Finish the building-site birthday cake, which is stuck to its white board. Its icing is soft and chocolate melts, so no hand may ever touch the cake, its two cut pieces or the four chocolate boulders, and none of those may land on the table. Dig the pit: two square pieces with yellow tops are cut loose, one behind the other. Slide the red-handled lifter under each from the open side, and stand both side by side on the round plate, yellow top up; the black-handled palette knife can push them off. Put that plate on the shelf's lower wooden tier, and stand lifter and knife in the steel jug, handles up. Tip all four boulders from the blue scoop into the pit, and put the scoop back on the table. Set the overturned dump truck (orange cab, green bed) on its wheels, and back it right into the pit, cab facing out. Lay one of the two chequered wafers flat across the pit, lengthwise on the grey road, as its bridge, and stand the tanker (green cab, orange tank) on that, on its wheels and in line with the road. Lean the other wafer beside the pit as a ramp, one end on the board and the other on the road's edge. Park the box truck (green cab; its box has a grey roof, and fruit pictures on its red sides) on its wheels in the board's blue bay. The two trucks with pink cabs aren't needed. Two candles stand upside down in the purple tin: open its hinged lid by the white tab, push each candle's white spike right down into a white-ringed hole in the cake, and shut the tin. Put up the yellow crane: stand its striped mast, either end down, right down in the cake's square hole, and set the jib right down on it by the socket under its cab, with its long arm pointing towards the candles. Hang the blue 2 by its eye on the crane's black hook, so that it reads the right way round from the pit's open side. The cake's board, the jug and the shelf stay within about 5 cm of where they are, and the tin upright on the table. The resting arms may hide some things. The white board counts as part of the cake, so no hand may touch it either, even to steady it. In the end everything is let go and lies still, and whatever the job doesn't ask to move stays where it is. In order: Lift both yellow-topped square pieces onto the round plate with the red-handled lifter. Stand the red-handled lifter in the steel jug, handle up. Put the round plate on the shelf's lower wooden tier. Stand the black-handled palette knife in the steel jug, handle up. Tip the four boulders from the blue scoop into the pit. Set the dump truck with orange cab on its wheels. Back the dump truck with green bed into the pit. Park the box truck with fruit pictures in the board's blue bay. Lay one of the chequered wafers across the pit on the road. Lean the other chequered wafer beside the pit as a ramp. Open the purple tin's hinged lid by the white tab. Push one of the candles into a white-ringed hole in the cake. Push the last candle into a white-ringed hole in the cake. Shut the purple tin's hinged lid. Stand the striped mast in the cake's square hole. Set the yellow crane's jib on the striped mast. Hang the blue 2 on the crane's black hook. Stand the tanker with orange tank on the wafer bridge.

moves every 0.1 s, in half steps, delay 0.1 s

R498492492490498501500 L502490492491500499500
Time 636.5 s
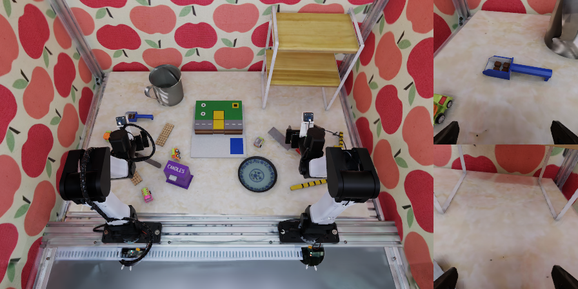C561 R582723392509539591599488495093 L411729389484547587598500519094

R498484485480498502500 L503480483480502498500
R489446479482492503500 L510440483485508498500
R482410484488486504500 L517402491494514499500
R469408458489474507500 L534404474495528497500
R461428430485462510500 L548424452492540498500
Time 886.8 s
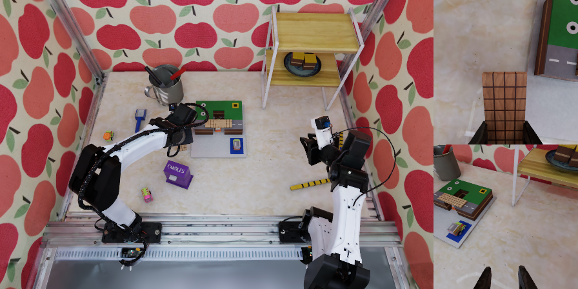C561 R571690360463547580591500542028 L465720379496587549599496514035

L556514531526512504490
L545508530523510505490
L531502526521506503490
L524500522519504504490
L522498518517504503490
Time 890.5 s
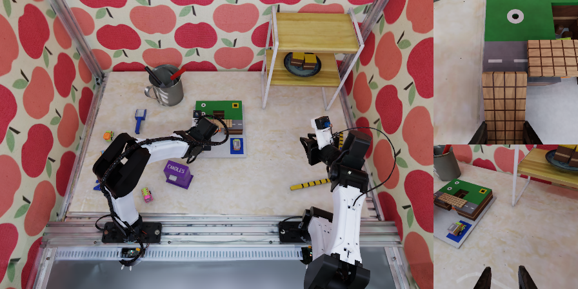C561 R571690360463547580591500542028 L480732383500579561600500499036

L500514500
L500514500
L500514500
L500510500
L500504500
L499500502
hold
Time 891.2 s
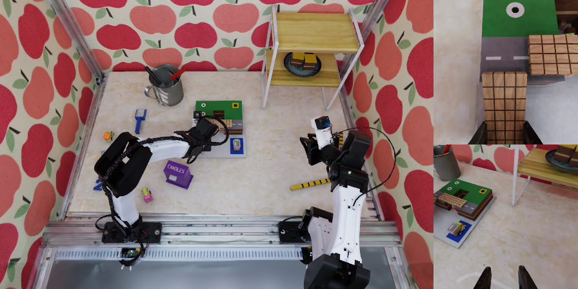C561 R571690360463547580591500542028 L480733383500580560600500499036

hold
hold
hold
L500500500502500501514
L500500500502500501512
L500500500502498501509
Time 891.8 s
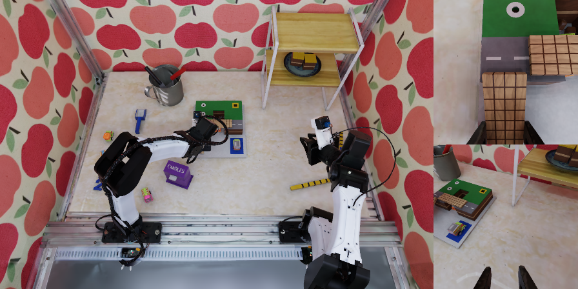C561 R571690360463547580591500542028 L480733383501580560600500499042

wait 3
L492484486498498503500
L487468476493498508500
L483444459495496509500
L486416450501496505500
L495394431509496501500
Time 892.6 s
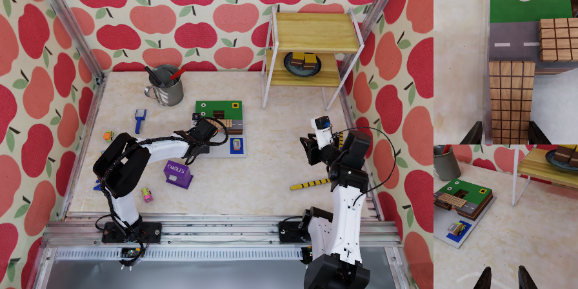C561 R571690360463547580591500542028 L478733379497582556600504499047

L495394415513496501500
L491416406511496504500
L483438404508496507500
L479452410506494509500
L476466439505492508500
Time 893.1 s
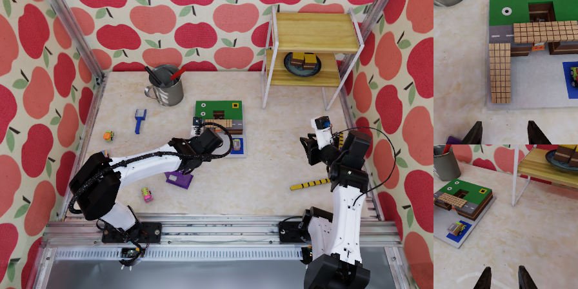C561 R571690360463547580591500542028 L482716364500578563600503496047

L476468439504492505500
L474470431505494503500
L478466417505496503500
L478474409504496500460
L469486411502494501460
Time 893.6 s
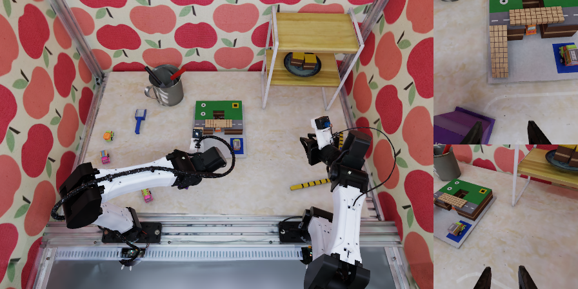C561 R571690360463547580591500542028 L482711349501576565600503495037

L462498412501492503475
L460504411499494502500
L461506413500492500500
L461508413499492497500
L465508416501496498500
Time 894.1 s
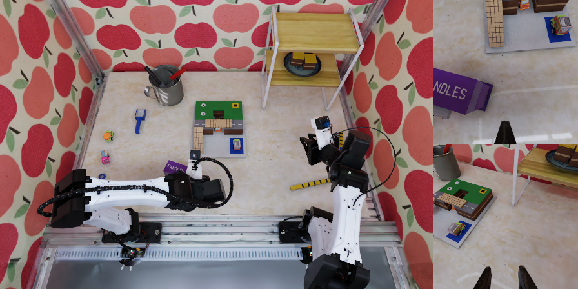C561 R571690360463547580591500542028 L481712331505577563600501492000

L468510418504498498500
L469506435504498498500
L462516466510498495500
L451526492515498495500
L438534521519498495500
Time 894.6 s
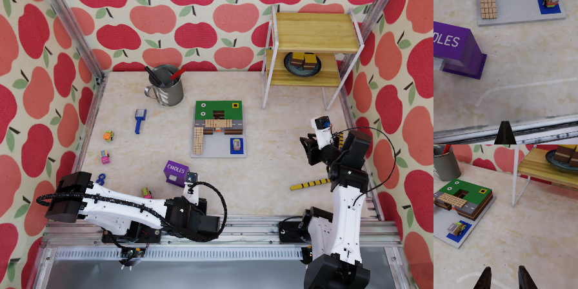C561 R571690360463547580591500542028 L480717316511577563599497487000

L440530538521498496500
L449524546521496496500
L449524549520496498500
L452522548521498501500
L454520542518500501500
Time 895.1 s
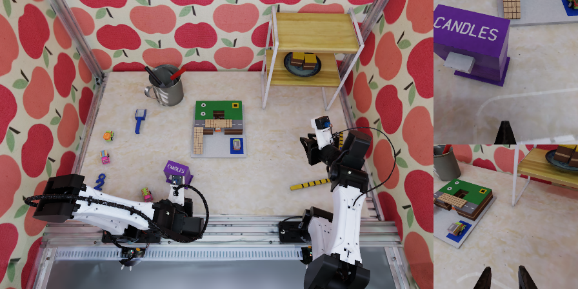C561 R571690360463547580591500542028 L468726321510571569599496490000

L462514536517502503500
L471508529514502504500
L474506524513500506500
L475502522510500506500
L475502518510500506500
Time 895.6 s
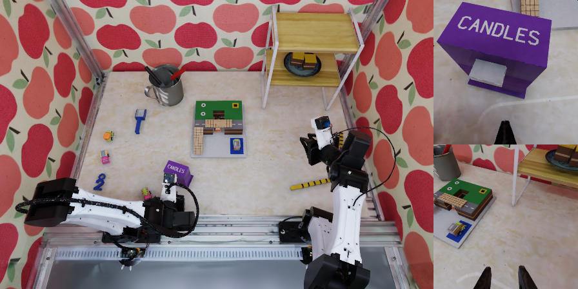C561 R571690360463547580591500542028 L461731326510567573599496490000

L476500516508500507500
L477500514508500507500
L475500515508498507500
L475502515508498507500
L479500511508498507500
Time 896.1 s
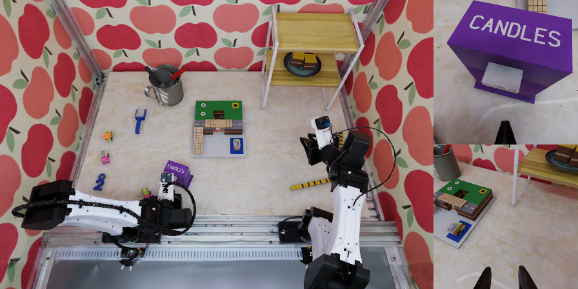C561 R571690360463547580591500542028 L459732328509566574600497491000

L483496509508500507500
L489494507506500506500
L487494506505500508500
L487494506505500508500
L487494506505498508500
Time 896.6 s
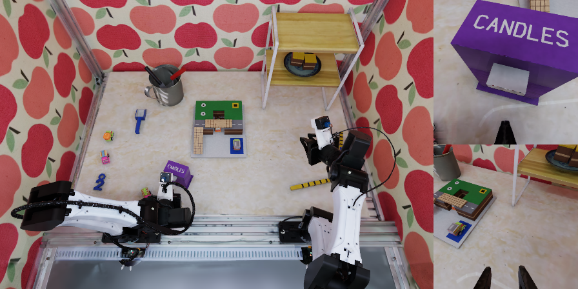C561 R571690360463547580591500542028 L458733329509566575600497491000

L487494506506498506500
L488496504504498505500
L492498502
L495500501
hold
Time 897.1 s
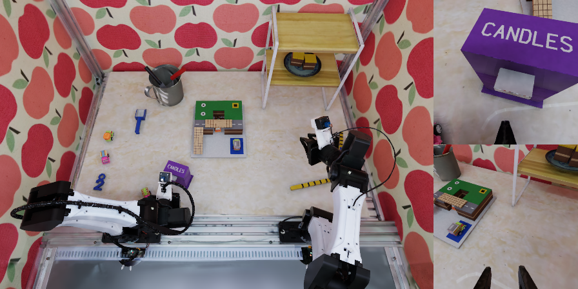C561 R571690360463547580591500542028 L456732329507564576600500491000

hold
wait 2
L517500515499506497500
L535500528499510495500
L528500538499506497500
L527502537497506498500
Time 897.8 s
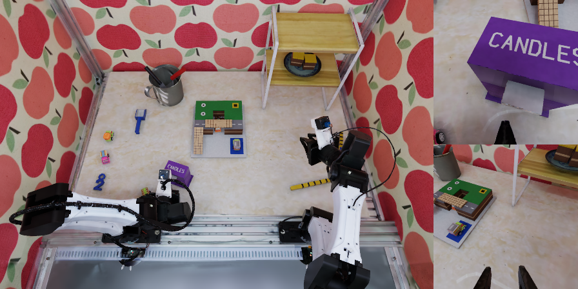C561 R571690360463547580591500542028 L456732333504563578600501494000

L523504521497506498500
L524506507495510497500
L525506497494512494500
L525504494494510494500
L522504495494508491500
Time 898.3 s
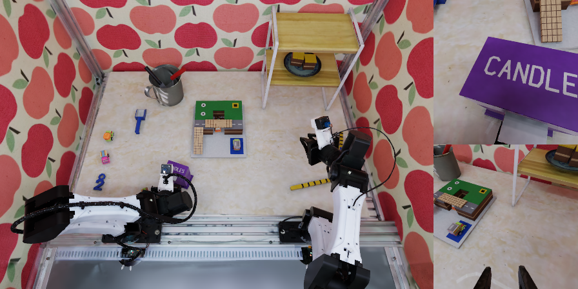C561 R571690360463547580591500542028 L456732337502562578600504494000

L522502495494506491500
L515494495493506496500
L505484496495504501500
L502470497
L503458499
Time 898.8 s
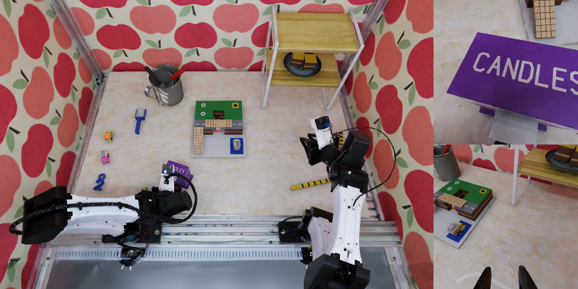C561 R571690360463547580591500542028 L457732336506564576600502491000

L508452502
L509450505498502499500
L511450509
L513450513
L516452517501502498500
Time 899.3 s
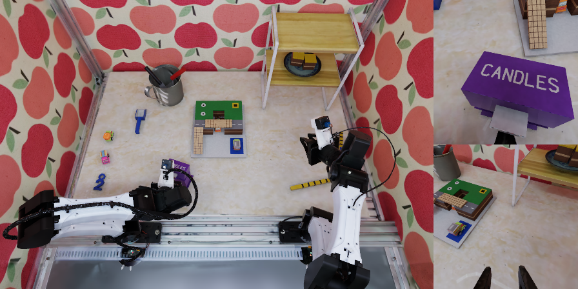C561 R571690360463547580591500542028 L459724337507565576600501490000

L516454519
L518456525
L520454529502504497500
L524456533502504497500
L528460535503504495500
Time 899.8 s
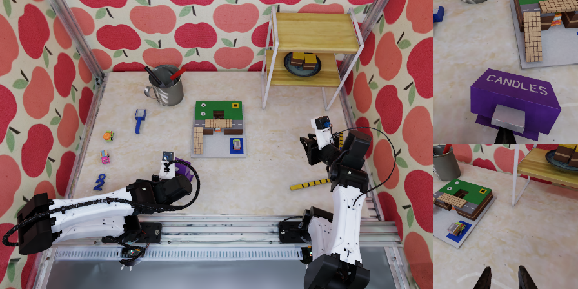C561 R571690360463547580591500542028 L460718341506565576600501490000

L533462539504504493500
L534466537503504490500
L532470531503504490500
L529474529503504490500
L526478527504502493500
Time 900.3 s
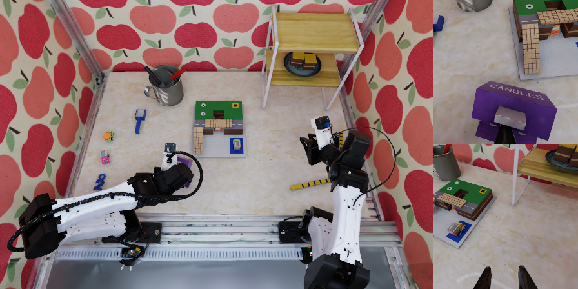C561 R571690360463547580591500542028 L462715346506565576600502490000

L524480526502502492500
L522484522501502494500
L515488521500500496500
L513492522
L510492518
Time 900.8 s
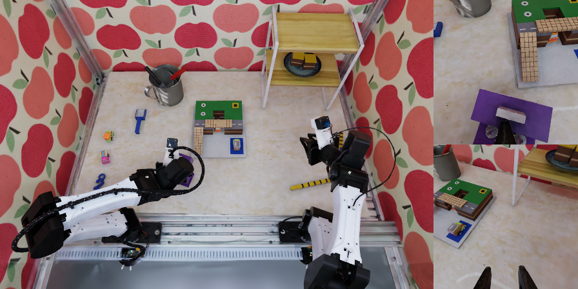C561 R571690360463547580591500542028 L463714351506564576600501491000

L510494511
L509494505
L508496502
L508494502
L510494503
L508494502
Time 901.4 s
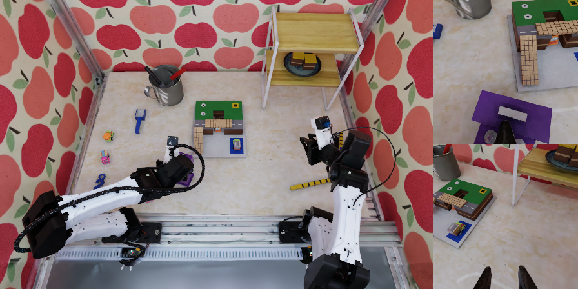C561 R571690360463547580591500542028 L464713352506564577600501491000

L508496502
L504496500
L503496502
L502496501
L501496503
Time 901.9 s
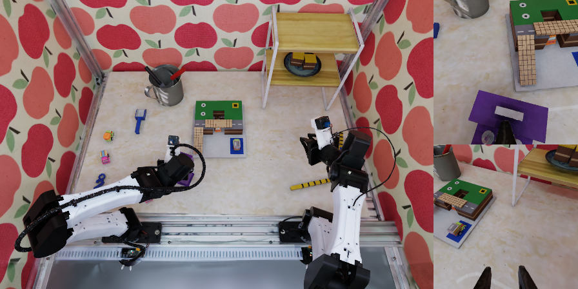C561 R571690360463547580591500542028 L465713352507565576600500490000

L499496502
L499496502
L499496502
L499496502
L499496502
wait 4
L488496486498496503500
L474494470496494507500
L472488453493494508500
L475486445491496506500
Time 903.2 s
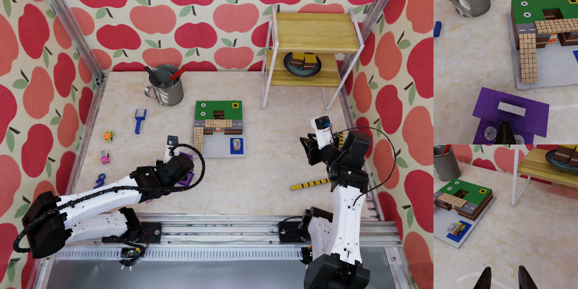C561 R571690360463547580591500542028 L464712350506566575600501491000

L479492457491496506500
L486498466487496506522
L494500471485496505522
L505498473484498504515
L509502473482500503500
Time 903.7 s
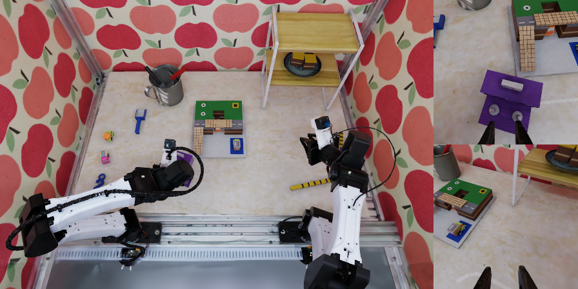C561 R571690360463547580591500542028 L463708344506569572600501491022

L514504476480500502500
L521500477480502502500
L517504480485502502500
L509508482487502502500
L499516483491502504500
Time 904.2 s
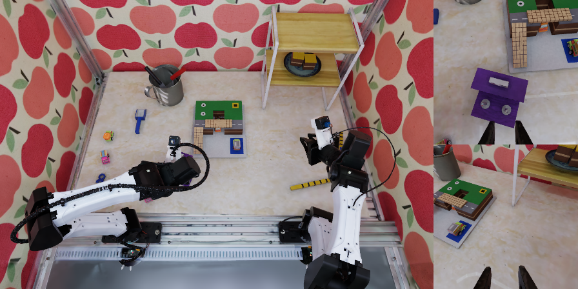C561 R571690360463547580591500542028 L467705343506574567600499491022

L498514485492502502500
L498514487493502503500
L500512488493502503500
L499510490
L500508493
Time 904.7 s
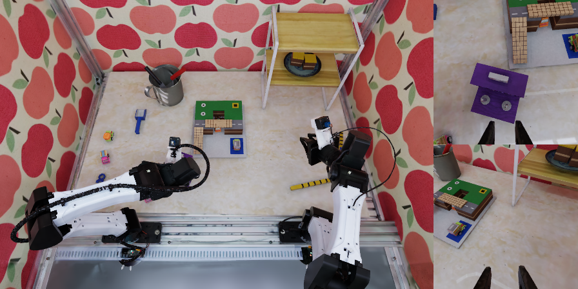C561 R571690360463547580591500542028 L467706341506576565600500491022

L499506497
hold
hold
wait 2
L509520512502500497500
L518538525504502493500
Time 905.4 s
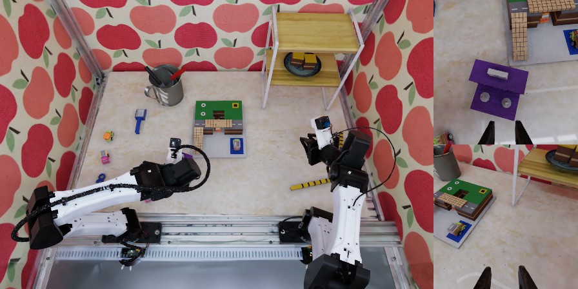C561 R571690360463547580591500542028 L467707341506577564600500490022

L510556527502500497500
L497556524500498500500
L499538518
L502518513
L504508509
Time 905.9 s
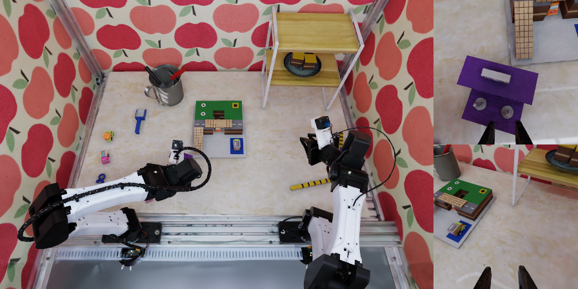C561 R571690360463547580591500542028 L467716343505577563600501492022

L507514511
L508522514504502498500
L506524513
L502524513
L502518513
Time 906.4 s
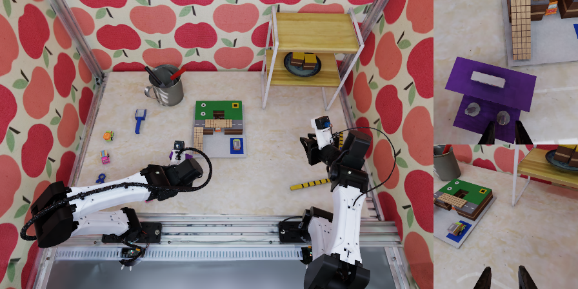C561 R571690360463547580591500542028 L468718345506577564600500491022

L498522511
L499518509
L497518510502500501500
L495518509
L492520509499498502500
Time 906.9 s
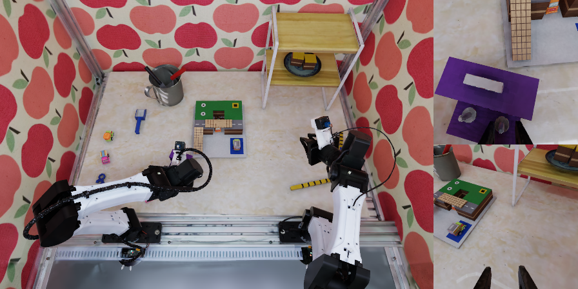C561 R571690360463547580591500542028 L468721346507576564600499491022

L491516506
L494510506
L498506503
L496506502
L496506502
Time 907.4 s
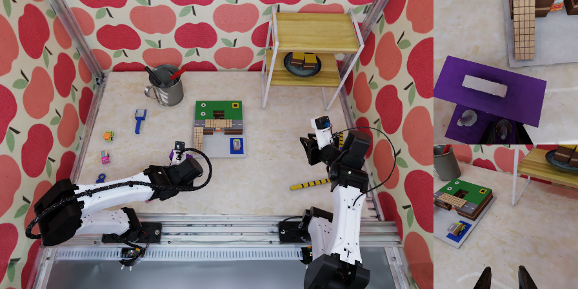C561 R571690360463547580591500542028 L468723346506577564600500492022

L496506502
L498504503
L499500502
hold
hold
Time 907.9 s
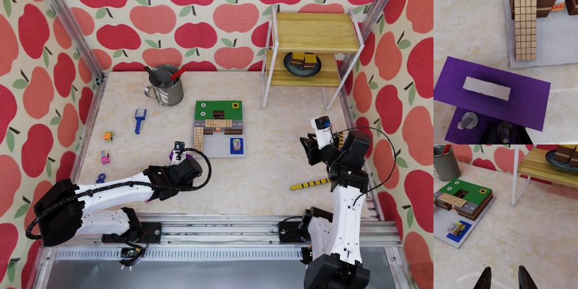C561 R571690360463547580591500542028 L468723347506577564600500492022

hold
L500500500500500500478
L500500500500500500478
L500500500500500500494
hold
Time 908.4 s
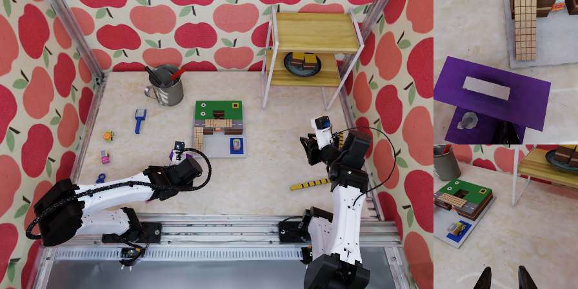C561 R571690360463547580591500542028 L467723347506577564600500491006

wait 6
L495488497498500503496
L490478494497500505496
L490460494497500505496
L491444495
L495436497
L492436498
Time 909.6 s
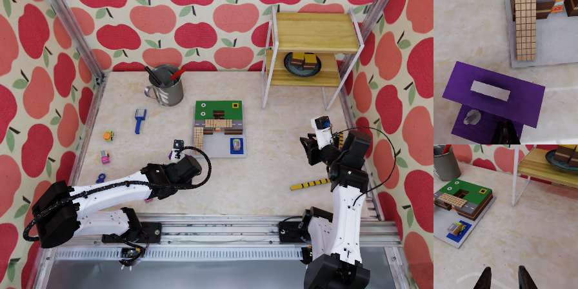C561 R571690360463547580591500542028 L467719346505578563600501491006

L493436496
L493436496
L496432495498500499496
L497428493
L502416492499502486496
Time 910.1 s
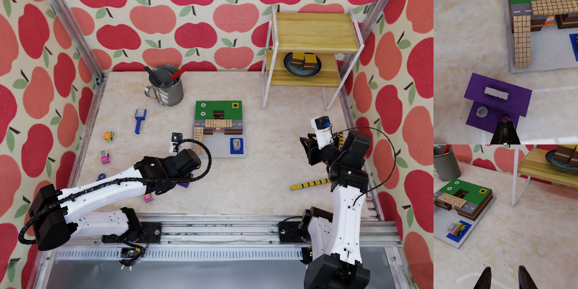C561 R571690360463547580591500542028 L467708346505578563600501491006

L507406492502502478496
L507414492501502475496
L507410497501504471496
L505410499500504465496
L505414499501504468496
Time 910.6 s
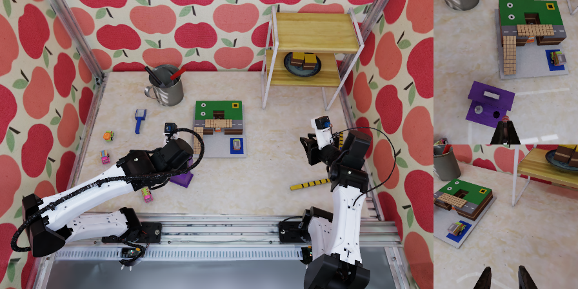C561 R571690360463547580591500542028 L468693346516575564599487490006

R481486512502504513500 L509418508499506460496
R464472525505508526500 L511428521496506453496
R442462530506508536500 L510440530495506450496
R436460532506510541500 L521440531498510450496
R445464530505510538500 L531438526501512452496
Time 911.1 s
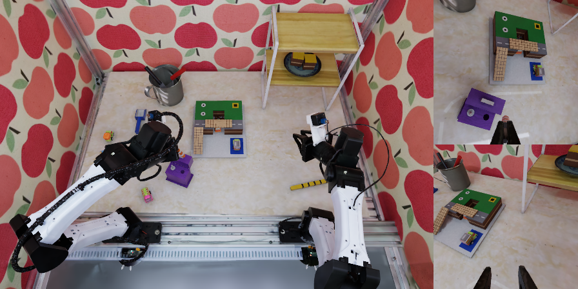C561 R563687362456542579589510544028 L465684351530573562593465496006

R446462531507510539500 L532436529501512452496
R444458531507510542500 L530432532502512450496
R440458529508508540500 L527432533504510451496
R447458529508508537508 L526428539503508448496
R455458529507508535508 L524424542502508443496
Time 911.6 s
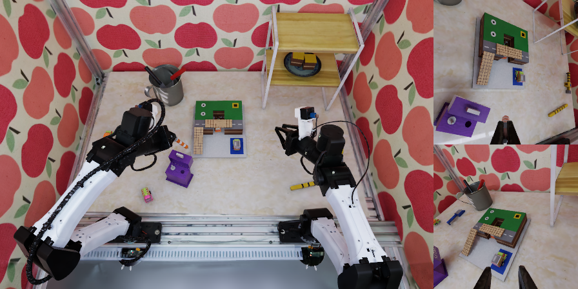C561 R548681365446531578583530546029 L465680357546567558582443500006

R458456526508508533505 L517422550502506438496
R456458523510506534500 L516416551503506437496
R455456520511506532500 L517414550503506437496
R455454520511506532500 L516414547503508437496
R456452523510504534500 L513412548503506437496
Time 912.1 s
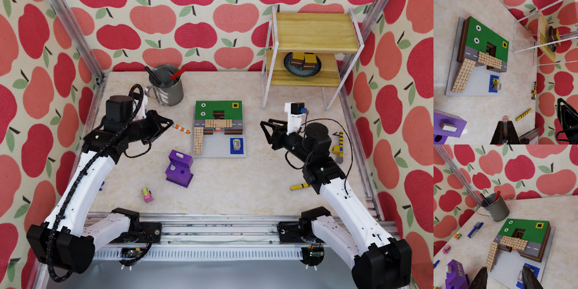C561 R536677367439521577576544548035 L463675367562554557561421509006

R457452521512504535500 L512410547505506438496
R447446522511504539500 L512416542505508442496
R436440520511502544500 L509422538504508447496
R439440519511502544500 L508432528504508455496
R441432520512504547500 L507436527505508456496
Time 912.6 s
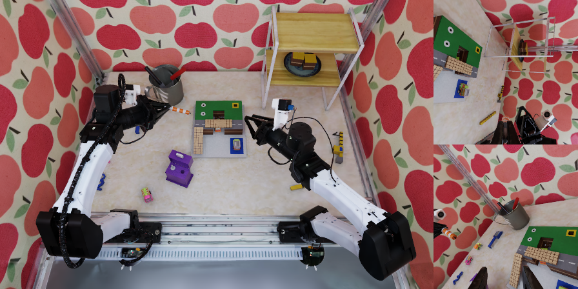C561 R524674369434511574566556550035 L461668376573536558534407515006

R438422521514504550500 L504440528503506457496
R445418521515504549500 L503448525502506462496
R443412521514504550500 L500450528500504461496
R440406522515504553500 L498452527500502461496
R445412518515504549500 L496454526500502465496
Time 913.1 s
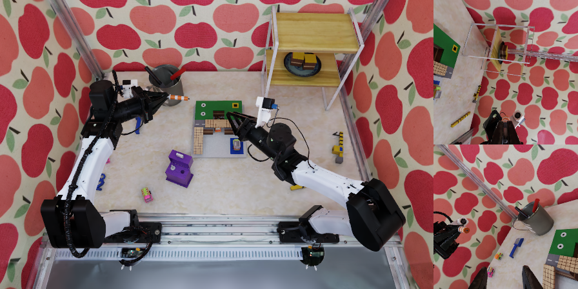C561 R508672372430498572549571550035 L460662383579519559509402519006

R442422519512502547500 L498462520501502471496
R442426519511502548500 L498466515501504475496
R445430518510502546500 L499472509502504480496
R444434515509502543500 L501476505503504488496
R452438513508502540500 L504478500505506491496
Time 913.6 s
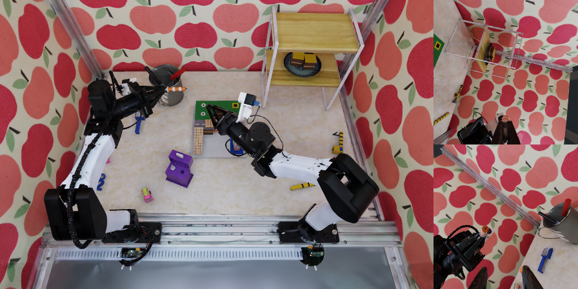C561 R492667375430483569532579552035 L458660388579510560494403524006

R458438512508502537500 L505478496508506495496
R466446510507502535500 L505482496507506497496
R483454509505504526500 L504484498507504497496
R487460506505504522500 L504484498505504499496
R490466505505504519500 L502486497505504499496
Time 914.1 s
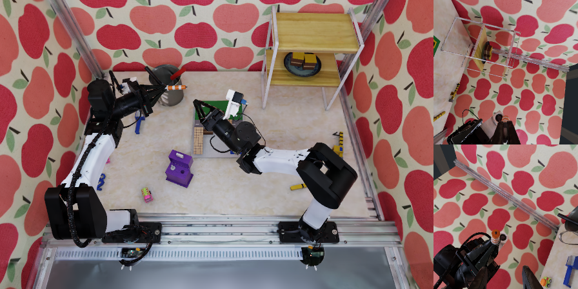C561 R483663377432473568520583552035 L458658388580508560492403524006

R485470505504502516500 L501490498
R484476504503502514500 L500492500
R485478505503502514500 L500494500
R485476505503502514500 L500496500
R485478505503502514500 L500496500
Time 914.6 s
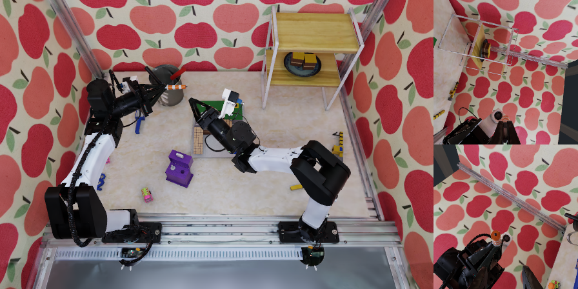C561 R479662378432471567515584552035 L459658388581506558491403522006

R491476504504504512500 L500496500
R496476502504504512500 L500496500
R502476501505504510500 L500496500
R503478502505504510500 L499496502
R503478502505504508500 L500496500
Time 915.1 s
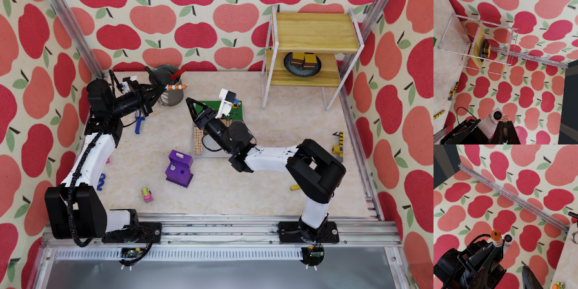C561 R477662378432469567513584552035 L459658388581506558491403522006

R502480504505504508500 L499496502
R503482502503504507500 L499496502
R502488501502502504500 L500496500
hold
hold
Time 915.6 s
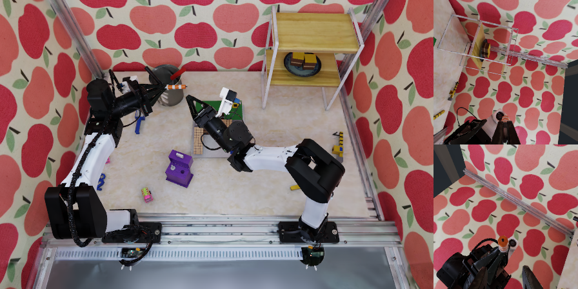C561 R477659378435466567511584554035 L459657388581506558491403522006

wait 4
R485498514499502497500
R473496526496502495500
R468498530494504494500
R471502532495504492500
R472502535495504492500
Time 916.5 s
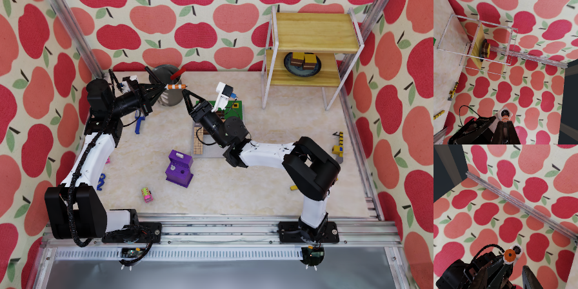C561 R474655381436463568510583554035 L459657388581506558491403522006

R475500534497502493500
R478498533499502495500
R487506522497502493500
R493514515497502493500
R498520511495502492500
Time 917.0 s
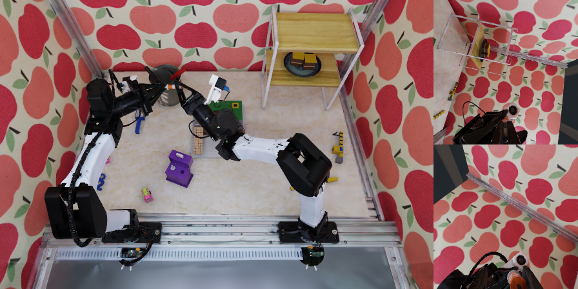C561 R469652385437462568509583555035 L459657388581506558491403522006

R499518509495502492500
R499518509495502492500
R499516509497502493500
R500512507
R501510505
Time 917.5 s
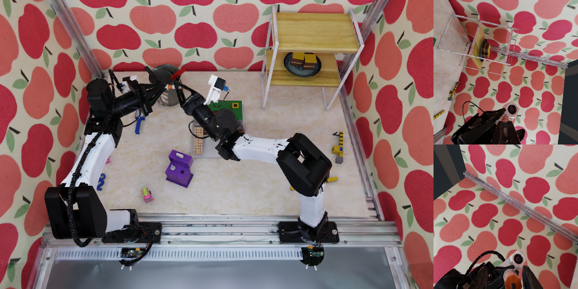C561 R469653386436464568511584554035 L459657388581506558491403522006

R501506505
R502504504
hold
hold
hold
